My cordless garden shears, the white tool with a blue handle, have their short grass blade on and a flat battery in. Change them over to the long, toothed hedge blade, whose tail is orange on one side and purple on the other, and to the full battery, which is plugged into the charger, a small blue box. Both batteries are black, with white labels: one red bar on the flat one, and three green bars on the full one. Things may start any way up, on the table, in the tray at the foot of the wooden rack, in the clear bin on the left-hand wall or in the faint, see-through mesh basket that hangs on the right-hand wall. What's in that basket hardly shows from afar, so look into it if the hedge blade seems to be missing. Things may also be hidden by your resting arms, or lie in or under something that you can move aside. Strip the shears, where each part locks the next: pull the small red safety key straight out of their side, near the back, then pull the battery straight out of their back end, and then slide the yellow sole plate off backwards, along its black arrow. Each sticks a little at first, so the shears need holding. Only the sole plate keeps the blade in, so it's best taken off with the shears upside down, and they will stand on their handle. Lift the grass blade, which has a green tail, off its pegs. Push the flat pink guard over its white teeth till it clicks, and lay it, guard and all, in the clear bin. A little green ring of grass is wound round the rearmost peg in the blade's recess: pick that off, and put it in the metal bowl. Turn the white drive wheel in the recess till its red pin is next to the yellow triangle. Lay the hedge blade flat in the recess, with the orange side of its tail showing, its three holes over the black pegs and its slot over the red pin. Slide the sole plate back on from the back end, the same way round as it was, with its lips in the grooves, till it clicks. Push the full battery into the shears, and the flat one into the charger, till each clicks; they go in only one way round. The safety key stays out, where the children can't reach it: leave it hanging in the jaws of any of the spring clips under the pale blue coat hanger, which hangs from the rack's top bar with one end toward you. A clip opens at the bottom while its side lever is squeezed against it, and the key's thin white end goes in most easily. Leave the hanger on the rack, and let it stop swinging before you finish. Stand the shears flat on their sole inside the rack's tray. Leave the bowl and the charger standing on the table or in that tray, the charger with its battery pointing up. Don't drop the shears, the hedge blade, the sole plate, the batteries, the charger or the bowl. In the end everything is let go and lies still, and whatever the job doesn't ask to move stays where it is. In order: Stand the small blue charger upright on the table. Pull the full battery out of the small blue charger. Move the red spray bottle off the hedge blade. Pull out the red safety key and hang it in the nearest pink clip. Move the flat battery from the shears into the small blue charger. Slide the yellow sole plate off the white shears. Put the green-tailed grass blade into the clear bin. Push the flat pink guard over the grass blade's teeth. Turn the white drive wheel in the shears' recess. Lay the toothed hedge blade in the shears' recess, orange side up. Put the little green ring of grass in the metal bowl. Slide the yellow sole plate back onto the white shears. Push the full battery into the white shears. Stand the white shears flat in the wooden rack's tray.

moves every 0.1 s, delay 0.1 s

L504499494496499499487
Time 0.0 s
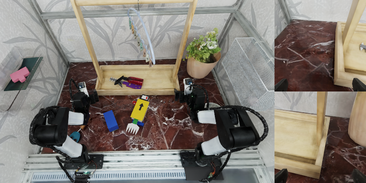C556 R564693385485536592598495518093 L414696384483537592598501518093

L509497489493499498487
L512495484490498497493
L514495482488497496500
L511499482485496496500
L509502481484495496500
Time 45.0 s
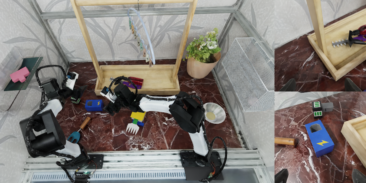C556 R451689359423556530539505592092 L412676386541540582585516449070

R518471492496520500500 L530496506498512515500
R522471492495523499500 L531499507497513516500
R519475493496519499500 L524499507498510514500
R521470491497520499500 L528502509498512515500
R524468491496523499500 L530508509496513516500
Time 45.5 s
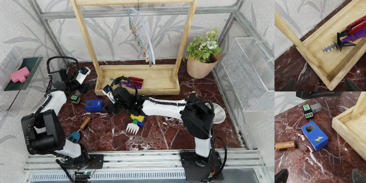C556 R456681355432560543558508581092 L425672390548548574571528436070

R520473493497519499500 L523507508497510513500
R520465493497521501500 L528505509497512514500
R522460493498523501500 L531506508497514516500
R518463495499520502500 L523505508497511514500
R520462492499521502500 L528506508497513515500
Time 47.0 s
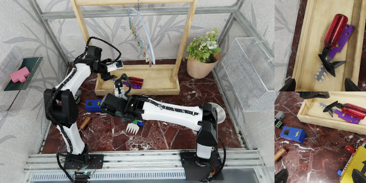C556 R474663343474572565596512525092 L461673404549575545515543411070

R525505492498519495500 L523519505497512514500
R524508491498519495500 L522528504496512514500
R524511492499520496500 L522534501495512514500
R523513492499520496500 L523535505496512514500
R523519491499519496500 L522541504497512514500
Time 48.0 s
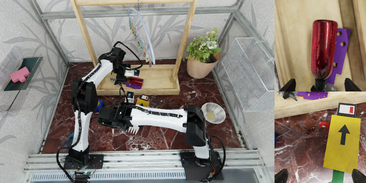C556 R485677336505579561598508482092 L480694410538588528480537409070

R517515495501510495500 L500505497500503503500
R515513495501508495500 L500504497500502503500
R514511495500507495500 L500504497500502503500
R513510495500506494500 L501504497499502502500
R513510495500505494500 L500504497
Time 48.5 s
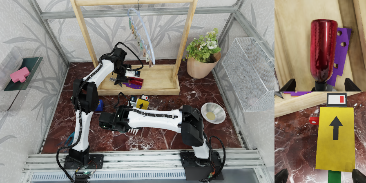C556 R488683334512580559596507471092 L480695410537589528478537410070

R513510495500504494500 L500504497
R514510494499504494500 L501503499
R512508494499503494500 L501503499
R510505495499502494500 L501503500
R510503496500501494500 L501502500
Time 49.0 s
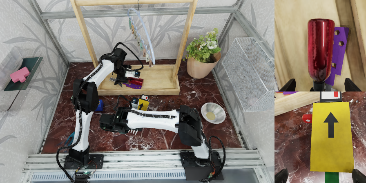C556 R489686334515580558594507466092 L480695409536589526477536410070

R510502496500501494500
R510501496500501494500
R510501496500500494500
R508501497500500494500
R506500499500500496500
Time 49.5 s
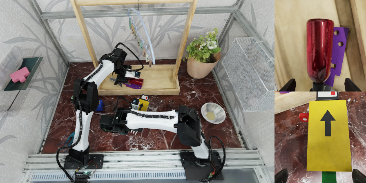C556 R490687333518580558594504465092 L480696409536590526477536410070

R504499500
R502498501
R500497501
R499498502
R499498502
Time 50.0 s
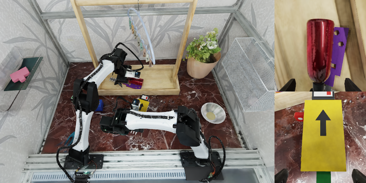C556 R492687332521579557594501465092 L480696409536590526477536410070

R499498502
R499498501
R499498501
R499498501
R499498501
R499498501
R503503504500501500500 L504509504500501500500
R506506507500502500500 L508517506500502500500
R506507507 L508518506
R506511508 L508518504500503500500
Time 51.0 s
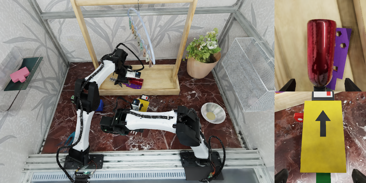C556 R492688333521579558594500465092 L481699410536590525476535410070

R504512508 L507512505
R503513508 L507508506
R502511507 L506506506
R500508507501500502500 L505505504
R500507507 L504505504
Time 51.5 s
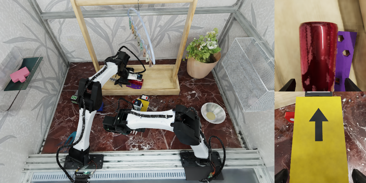C556 R494693335523579557593500464092 L483704411536590524474535410070

R500507507 L504506504
R501508506 L504506504
R502508506 L504506503
R501505505 L503504502
R501503504 L502501502
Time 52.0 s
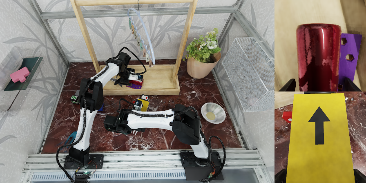C556 R494696336522579558593501463092 L484707412536590524474535410070

R500502503 L501501502
R501502502
R502502502
R502502502
R502501502
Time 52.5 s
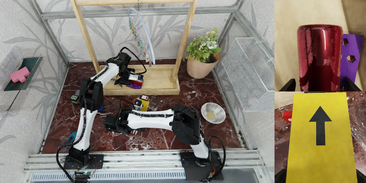C556 R494696337522579558593501463092 L485707413537590525474536410070

hold
hold
hold
hold
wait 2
R500498500500501500460 L500501499499501500460
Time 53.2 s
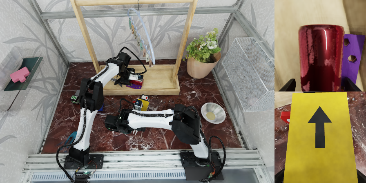C556 R495697337522579558593501464092 L485707413537590525474536410070

R500498500500500500460 L500501499499501500460
R500498500500501500460 L501500499500501500460
R499498500500501500460 L500499498499501500460
R499498500500500500460 L500499498499500500460
R499498500500500500460 L500498498499500500460
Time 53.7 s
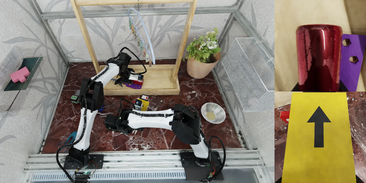C556 R495697337522579558593500464072 L485707413537590525474536411043

R499498500 L500498498
R499498500 L500498499
R499498500
L500498499
hold
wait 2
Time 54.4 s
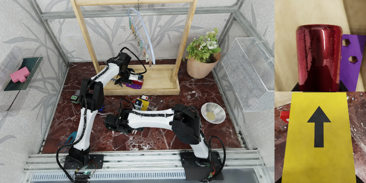C556 R495696337522579557593500464072 L485707413537590525473536410043

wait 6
R501484501501499500490 L499488498
R502468501501497500490 L499478495
R507467502501490500490 L494465492501499500490
R512471503502483500490 L489453492503498499490
R513477502502483501490 L490451495504498498490
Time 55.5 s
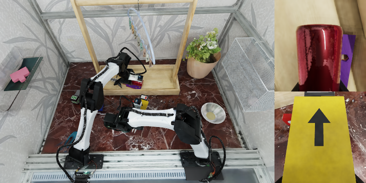C556 R495693337520580556595499467073 L484706410535591521473531409043

R511482504503483502490 L483451491505494497490
R504487506504483503490 L472459489504490496490
R503490506504481504490 L463465485503486496490
R499490506504486505490 L470472494504488496490
R497488507504486506490 L472472497506487495490
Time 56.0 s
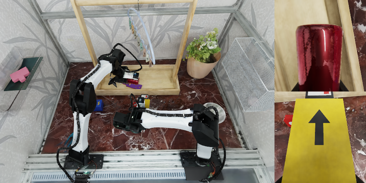C556 R502690336512581558599494487073 L476693403535590524480532407043

R496487508505485507490 L472472496506486495490
R498488507505483508490 L466472489505484495490
R496487507505486508490 L473472496505487495490
R493486508505486509490 L472469497507487495490
R491486508505484510490 L471471495506486495490
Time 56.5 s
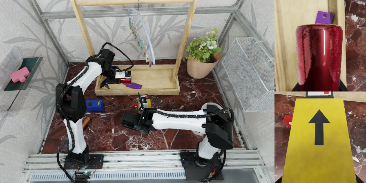C556 R506690336504582558600492504073 L465685399535589531495534406043

R492487507505483510490 L465473488504485495490
R491486507505486511490 L472475492504487496490
R488485508505486511490 L472474493505487496490
R486485509505484512490 L470476489504486496490
R487485508505482513490 L464476485503485495490
